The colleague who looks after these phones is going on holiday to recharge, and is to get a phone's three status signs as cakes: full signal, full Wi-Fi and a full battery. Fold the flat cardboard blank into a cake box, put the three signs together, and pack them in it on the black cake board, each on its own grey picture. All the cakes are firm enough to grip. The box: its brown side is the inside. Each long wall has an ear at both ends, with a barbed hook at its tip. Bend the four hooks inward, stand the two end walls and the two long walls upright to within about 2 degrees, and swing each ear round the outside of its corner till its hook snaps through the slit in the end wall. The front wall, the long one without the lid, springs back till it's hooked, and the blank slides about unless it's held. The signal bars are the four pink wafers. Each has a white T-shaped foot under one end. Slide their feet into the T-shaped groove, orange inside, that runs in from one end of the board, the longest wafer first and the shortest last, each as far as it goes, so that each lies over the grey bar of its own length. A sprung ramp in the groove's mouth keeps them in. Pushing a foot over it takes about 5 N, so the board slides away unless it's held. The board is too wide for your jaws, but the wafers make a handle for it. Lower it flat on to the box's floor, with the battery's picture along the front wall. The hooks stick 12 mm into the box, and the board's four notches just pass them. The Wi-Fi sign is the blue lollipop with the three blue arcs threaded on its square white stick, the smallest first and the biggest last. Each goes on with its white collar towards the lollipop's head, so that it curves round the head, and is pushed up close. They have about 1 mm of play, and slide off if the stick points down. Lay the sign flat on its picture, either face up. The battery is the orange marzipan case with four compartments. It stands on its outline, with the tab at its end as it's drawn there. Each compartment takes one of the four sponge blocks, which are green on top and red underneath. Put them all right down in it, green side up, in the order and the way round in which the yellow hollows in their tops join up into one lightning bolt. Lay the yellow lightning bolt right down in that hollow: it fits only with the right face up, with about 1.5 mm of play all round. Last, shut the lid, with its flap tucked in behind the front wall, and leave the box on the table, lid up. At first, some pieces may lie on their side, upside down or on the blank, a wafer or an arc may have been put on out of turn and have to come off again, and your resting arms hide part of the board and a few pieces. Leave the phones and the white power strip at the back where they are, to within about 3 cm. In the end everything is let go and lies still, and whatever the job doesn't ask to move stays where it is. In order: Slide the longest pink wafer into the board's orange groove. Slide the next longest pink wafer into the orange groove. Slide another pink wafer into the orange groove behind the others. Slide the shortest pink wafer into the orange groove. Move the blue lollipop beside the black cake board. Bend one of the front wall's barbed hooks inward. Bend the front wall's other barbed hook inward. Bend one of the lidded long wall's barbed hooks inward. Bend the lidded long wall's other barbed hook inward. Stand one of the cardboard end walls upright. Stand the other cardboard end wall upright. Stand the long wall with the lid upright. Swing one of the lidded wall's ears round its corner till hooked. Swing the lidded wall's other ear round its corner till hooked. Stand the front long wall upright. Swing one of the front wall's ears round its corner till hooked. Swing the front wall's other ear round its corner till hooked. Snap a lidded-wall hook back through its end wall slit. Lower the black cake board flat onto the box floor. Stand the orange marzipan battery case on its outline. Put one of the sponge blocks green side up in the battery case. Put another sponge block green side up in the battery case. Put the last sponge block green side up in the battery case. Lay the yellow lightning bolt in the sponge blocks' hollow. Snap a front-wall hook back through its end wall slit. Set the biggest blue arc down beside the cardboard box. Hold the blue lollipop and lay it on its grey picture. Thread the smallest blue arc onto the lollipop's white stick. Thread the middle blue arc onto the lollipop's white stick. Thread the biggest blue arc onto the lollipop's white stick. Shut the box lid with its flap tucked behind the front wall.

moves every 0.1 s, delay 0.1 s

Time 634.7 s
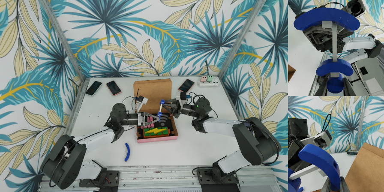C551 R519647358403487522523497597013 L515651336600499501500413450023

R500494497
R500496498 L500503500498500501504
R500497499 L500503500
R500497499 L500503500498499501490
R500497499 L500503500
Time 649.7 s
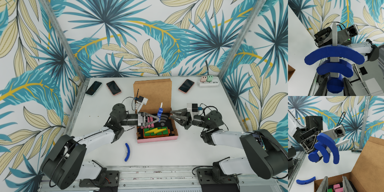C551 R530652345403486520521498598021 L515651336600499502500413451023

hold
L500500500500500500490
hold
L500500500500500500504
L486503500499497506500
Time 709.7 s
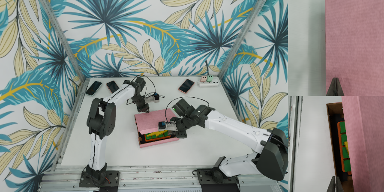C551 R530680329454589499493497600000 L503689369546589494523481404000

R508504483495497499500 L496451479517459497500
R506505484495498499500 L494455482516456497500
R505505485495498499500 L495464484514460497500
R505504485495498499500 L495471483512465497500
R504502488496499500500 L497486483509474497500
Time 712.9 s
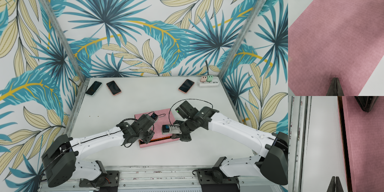C551 R534681324455589494490502600000 L503687337537583542575500433000

L502530490495503503500
L502531490495503504500
L502525490495503504500
L501520490495503503500
L501515490496503503500
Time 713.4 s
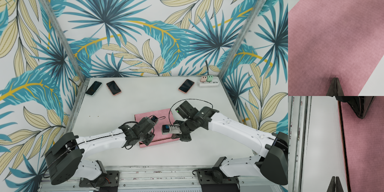C551 R534681324455589494490502600000 L504693336538582542575500433000

L500514490496503503500
L500514490495503503500
L500514489495503504500
L499513490495502504500
L499511490496502503500
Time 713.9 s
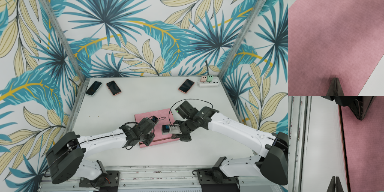C551 R534681324455589494490502600000 L505695336538583541574500433000

L498507493497501502500
L497505495497501502500
L497503496
L498503497
L498502497
L498502497
L498502497
L498502497
L498502497
L498502497
L498502497
L498502497
L498502497
L498502497
R522496500500500499514 L495488497
R543491500500500499513 L492474498
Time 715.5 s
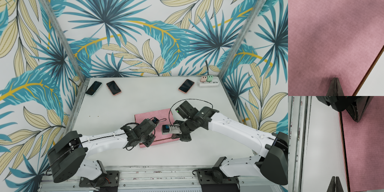C551 R534682324455589494490502600001 L505696335537584539573499432000

R562486499500499500524 L474466499499500501514
R567482494500496500514 L459458503503499499513
R565483487498493500520 L446454510507499496524
R563483483497491501514 L441456510508500497514
R539485484497490502507 L437464507507502499521
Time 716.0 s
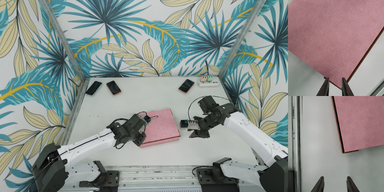C551 R559678329457590499499501600036 L490686332536587534574495433022

R516486485499488503500 L437468505506504501514
R498490485499488504500 L459476504506505501507
R496491490499492504500 L483481503507507501500
R496491494500495504500 L502483505509508500500
R496492495500497503500 L505481512511505498500
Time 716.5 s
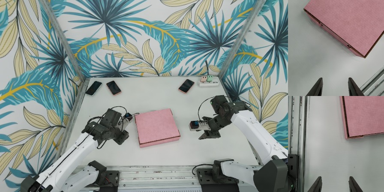C551 R567676326457590495493502600040 L471682330534589531576493436039

R497493497 L504480516512503498500
R498496498 L504479517512502498500
R499497499 L504480517511501497500
L503485514509500498500
L501492510506499499500
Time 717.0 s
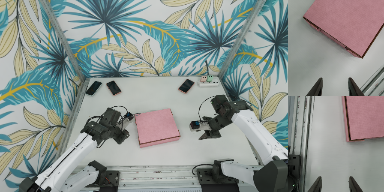C551 R566674325455589494490502599040 L472678331537587533572496431039

L499497505503499500500
L498499503
L498500501
L498501501
L498501500
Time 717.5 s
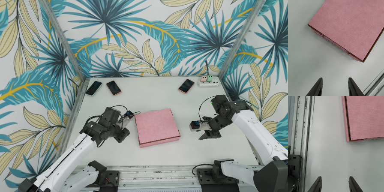C551 R566674325454589494490502599040 L472677333538585537572498431039

hold
hold
R478506500502500500490 L508503511499504500500
R455512499505500501490 L518505522497509500500
R438519498506501501485 L526506532497513500491
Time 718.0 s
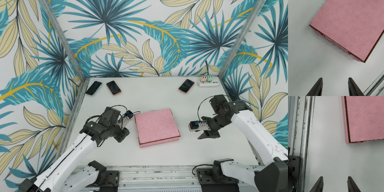C551 R562674324454589494487500599033 L472677334537585537572499430039

R436523503506506500490 L532507535496516499491
R436523511507511500486 L533506532497518497490
R434523516509512501490 L534501532498518496495
R434523517510513501490 L534503531497519496492
R434521517510512502494 L534506530496519497495
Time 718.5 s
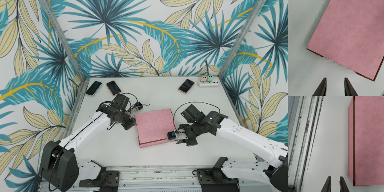C551 R536681318454589495479495598010 L483680349540588526559496419026

R450526518509511503493 L533508528495519497492
R466529519508511503500 L532508526494519497495
R482521518507509503500 L530508523493519498493
R491514514506507502500 L527510519492518498495
R494506511505504502500 L525511514491517499494
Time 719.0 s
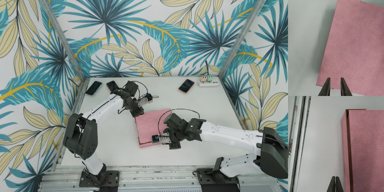C551 R521690320454589503486489598000 L495681366546588516541495409015

R496505508504503501500 L523512510490516499500
R498506506503503500500 L521512508490515499500
R499507505503503500500 L520513505489514499500
R500507504 L519513502489514500500
R500505503 L518514501489513500500
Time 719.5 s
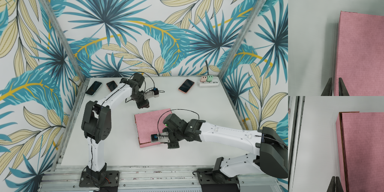C551 R520690322452588507489486598000 L503682378548588507526493404010

R499502502 L517514499489512500495
L515515497488511500495
L512524492489509500495
L509533488489508500500
L505531484489506500500
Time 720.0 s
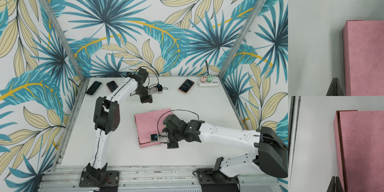C551 R519691323452587509490484598000 L509684386548588501516492402000

L504524484490504500500
L504518485491503500500
L504515485491502499500
L504515485491502499500
L504515485491502499500
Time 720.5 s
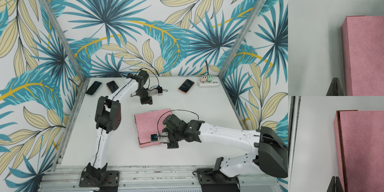C551 R519691323452587509490484598000 L509688385547588498513490401000

L503514486492502500500
L502512488493501500500
L502506492496501500500
L501500496
L501498499
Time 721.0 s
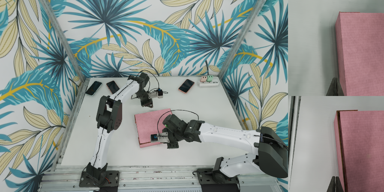C551 R519691323452587509490484598000 L509692382548587491512483402000

hold
hold
hold
L500498501
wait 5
R500511501 L500510500
R500521503 L500520499
R499530505 L500530498
R495529508 L502531500
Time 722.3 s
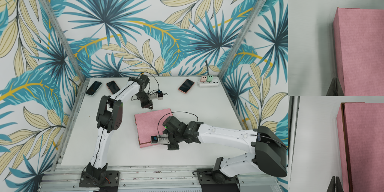C551 R521696321455589507489487599000 L509696380547587488512481403000

R491521511503499504500 L504525503503499499500
R490513514503499505500 L504520503504499499500
R489504516504499506500 L504513501503499499500
R490498516504499505500 L503508499
R491494516505500505500 L503502495500499500500
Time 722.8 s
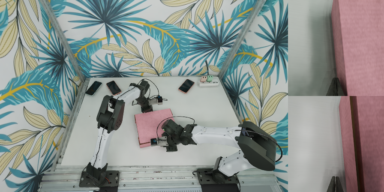C551 R521706323456589506489488599000 L510705379547587489511482402000

R492492517505501505500 L503500489498500500500
R491490519506501505500 L502499485495500500500
R490489520507502505500 L502499481494500501500
R490489520508502505500 L503499477492501501500
R488487524509502505500 L503499473490501501500
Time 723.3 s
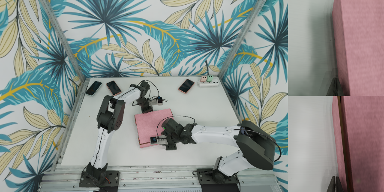C551 R520705325454588508490486598000 L510706379548587490510483402000

R489487523509502505500 L503499473490501501500
R489487523509502505500 L503499474490501501500
R489486523509502505500 L503499474490501501500
R489486522509502505500 L503499474490501501500
R491489513507501504500 L501498484493500501500
R493492503504500503500 L499497494496500501500
R496494494502499502500 L498496503498499501500
R499496487500499502500 L497495512500499501500
R500482487 L496482513
R503469486498499501500 L496471514502498500500
R511459488497500499514 L488461510502498500514
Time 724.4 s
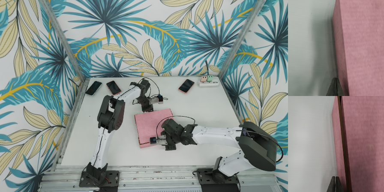C551 R519703325452587510489482598000 L511702380547587489510482402000

R518454491496500498506 L482456508501498500506
R539463489496500497512 L463458505501499500512
R558475487494500495507 L446458507503499499507
R572485484493498494519 L431461506504499499519
R575491479492496494513 L426464505504499499513
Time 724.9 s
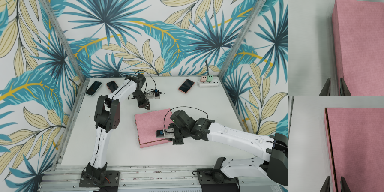C551 R527684328449584516494478597018 L502691380547587487512479403017

R576496474491494494519 L427469501504501500520
R573496471490492494513 L429472499503502500514
R548501469490491496507 L451480497503503500507
R522504469490489498500 L473485497503503500500
R501502471492488500500 L490487499504503499500
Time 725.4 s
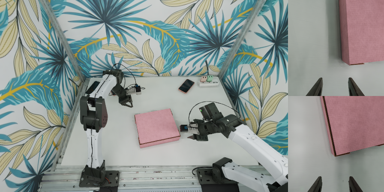C551 R555679329454587518498479598040 L476684381547587488515479403039

R498500478493492501500 L497487500505503499500
R498499482494495502500 L497487502505502499500
R498499484494497502500 L496487503505501499500
R498498487495498502500 L497488503504500500500
R498498492497499501500 L498491503503500500500
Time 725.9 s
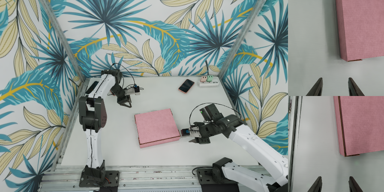C551 R555680324453588510490484598040 L475682380547587488511480403039

R499498496 L499495503
L498499503
L499501501
L499501501
L499502501
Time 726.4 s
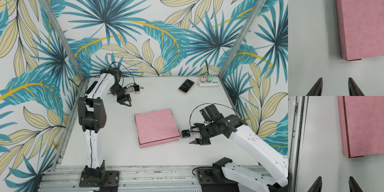C551 R555680322453588507489486598040 L475680381548587490511483402039

L499502501
L499502501
L499502501
L499502501
L499502501
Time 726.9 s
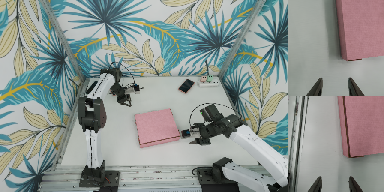C551 R555680322453588507489486598040 L475680381548587490511483402039

L499502501
L499502501
L499502501
L499502500
L499502500
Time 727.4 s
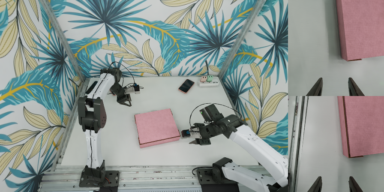C551 R555680322453588507489486598040 L475680381548587490511483402039

L499502500
L499502500
L499502500
L499502500
done
